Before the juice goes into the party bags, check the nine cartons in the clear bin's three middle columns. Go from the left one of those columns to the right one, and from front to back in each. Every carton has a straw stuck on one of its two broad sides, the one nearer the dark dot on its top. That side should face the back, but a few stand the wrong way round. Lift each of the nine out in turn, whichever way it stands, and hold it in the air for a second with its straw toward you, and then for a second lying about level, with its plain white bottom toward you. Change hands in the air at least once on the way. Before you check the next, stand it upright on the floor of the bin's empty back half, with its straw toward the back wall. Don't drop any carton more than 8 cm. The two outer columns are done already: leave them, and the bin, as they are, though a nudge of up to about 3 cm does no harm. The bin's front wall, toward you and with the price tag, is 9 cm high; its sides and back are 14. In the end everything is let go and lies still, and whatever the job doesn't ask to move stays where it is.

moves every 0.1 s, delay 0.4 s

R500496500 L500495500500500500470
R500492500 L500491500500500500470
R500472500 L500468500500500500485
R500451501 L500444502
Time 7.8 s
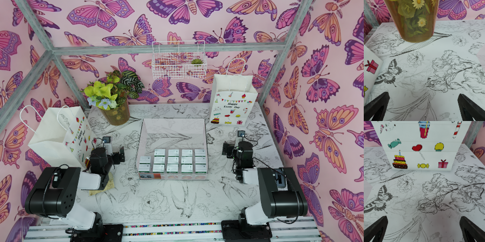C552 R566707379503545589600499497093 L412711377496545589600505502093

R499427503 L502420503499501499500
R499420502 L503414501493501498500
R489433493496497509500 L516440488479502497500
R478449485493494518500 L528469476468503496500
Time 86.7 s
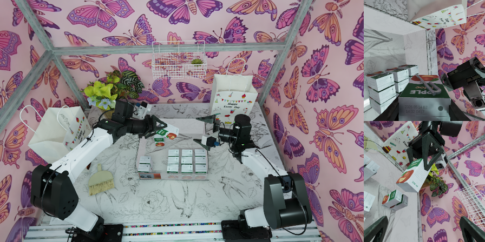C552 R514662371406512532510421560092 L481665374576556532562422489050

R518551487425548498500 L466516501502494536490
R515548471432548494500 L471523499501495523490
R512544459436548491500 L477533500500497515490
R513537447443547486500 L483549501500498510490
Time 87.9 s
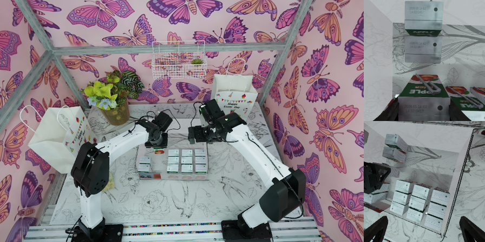C552 R518672362470589535595524521092 L471705378500593536600500500050

R507511489494502494500 L489514504500499505490
R506510490495501494500 L489512502499500505490
R505510490495500494500 L489511502499500505490
R504509491495500495500 L488510501499500505490
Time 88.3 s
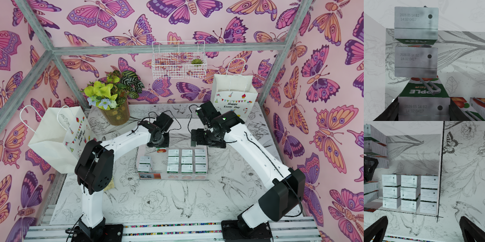C552 R523673357484594531599516504092 L472709382502592539600498500050

R503508494496500497500 L488509501499499505490
R503505496497500498500 L488509501499499505490
R502503498 L488508501499499505490
R501502499 L489507501499499505490
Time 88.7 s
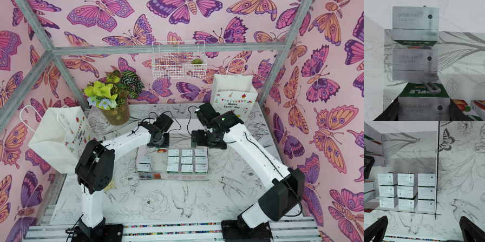C552 R524674356487595529599513502092 L472710382502592539600498499050

L492506500499500504490
L496503499499500503490
L498501498
L499500498
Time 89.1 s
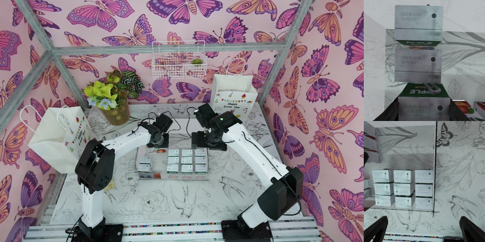C552 R525675354489596526599511501092 L471711382500592539600500500050

L499500498
hold
hold
hold
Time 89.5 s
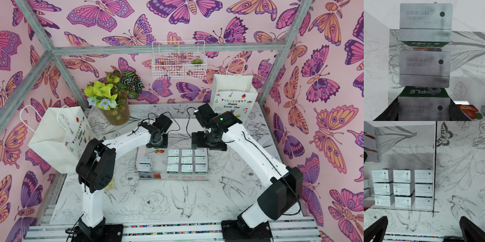C552 R525675354489596526599511501092 L470712383498592539600502500050

hold
hold
L502499501
L502499501
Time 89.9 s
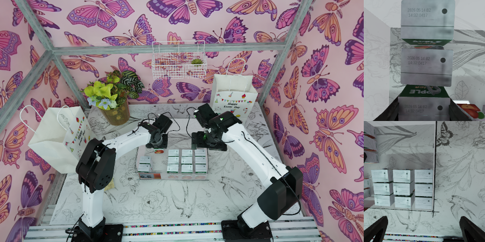C552 R525675354489596526599511501092 L469712382497592538600503500050

R500500500501500500493 L502499501501500500514
R500500500501500500493 L502499501501500499514
R500499501501500500486 L502498501501500499510
R499497502501500501486 L502498501
R499497502502500501486 L502491499
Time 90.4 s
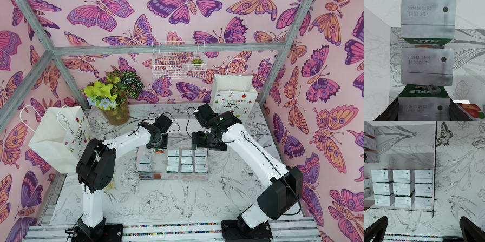C552 R525675354489596526599511501091 L469713382497592538600503500051

R499497502501500501489 L502483499
R499497501501500501493 L501467497
R500497501 L499454494
R499497501 L497440490
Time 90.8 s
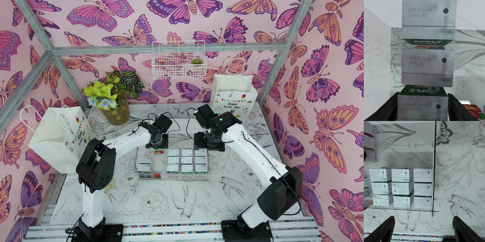C552 R525676354490596525599510501070 L469712382497592538600504500062

R499497501 L494430486
R495497500 L489426478500499496500
R492497499 L483427469500497493500
R474498495 L476441458503494480500
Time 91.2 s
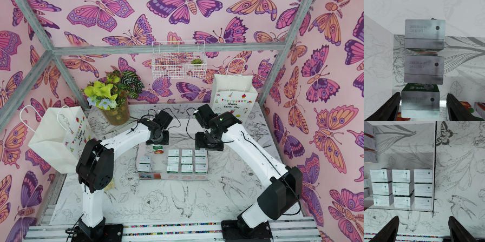C552 R525676354490596525599510501063 L470705384497592540600503500062

R457499491 L475451454506491467500
R438501487 L475471452507490453500
R432503485499503499500 L481480461508489444500
R437507485499505498500 L491487468508491437500
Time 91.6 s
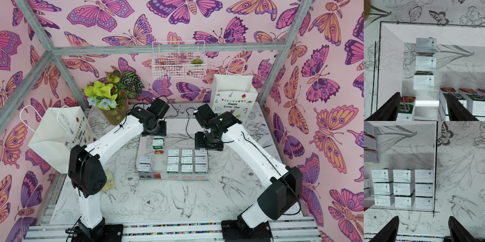C552 R524675354489596526599511502063 L469683381502590544600498501062

R445510486499506498500 L499486472507495434500
R468525491499507497500 L505481477505500432500
R484537495499507497500 L509474480504504431500
R497552499500506497500 L515471487503509433500
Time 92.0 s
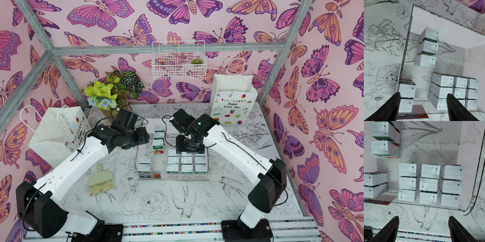C552 R502675350486595527599513508063 L455675364527581553591460514062

R499561501500504498500 L519471489502513437500
R498552503502503499500 L520468491503515450500
R494537505503502502500 L517466491505515462500
R492519506504501503500 L513466492507513476500
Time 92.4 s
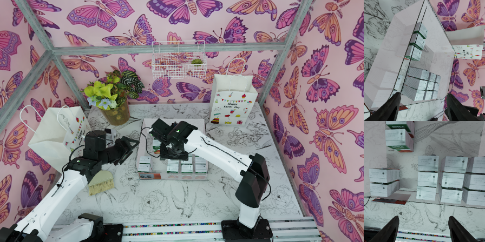C552 R490682346488596526599512505063 L449677357560551561549416522062

R495512504503501501500 L509473491507510485500
R498507502 L507483490505508492500
R500506500 L505491490503506495500
R502507499 L503497491502505497500
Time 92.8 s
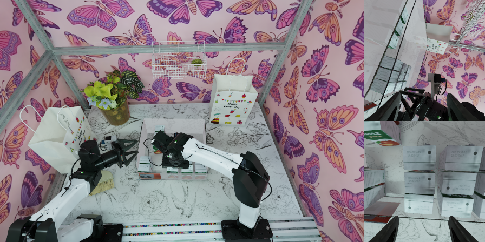C552 R491697345490596525600510502063 L451674358579519558506403523062

R503507498 L503500491501504498500
R503507498 L502501493501503499500
R503507498 L501499495
R502505499 L500498497
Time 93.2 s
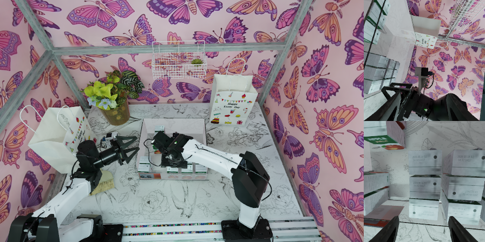C552 R489698347488595527599512502063 L453669357583509555498402518062

R501503499 L500498499
hold
hold
hold
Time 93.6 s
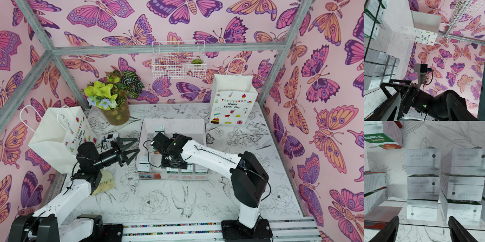C552 R490699346489596527599510502063 L453669356584508553498402518062

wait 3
R499500500
R497501500499501499500
R495504500498502499500
R494507501497503498500
R494503502
R495500502
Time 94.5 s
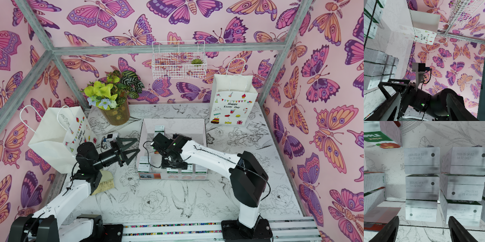C552 R490700346490596527600510502063 L453669355585507553498402517062

R497496501
R497495501
R498495501
R498495501
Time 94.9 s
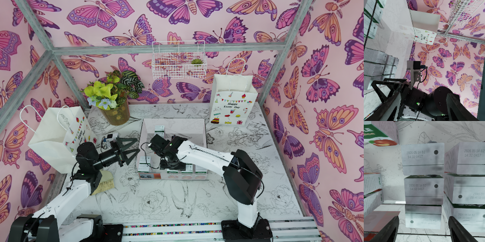C552 R489703346493597525600507499063 L453669355585507553498402517062

R498495501
R498495501
R498495501
R498495501
R499497500
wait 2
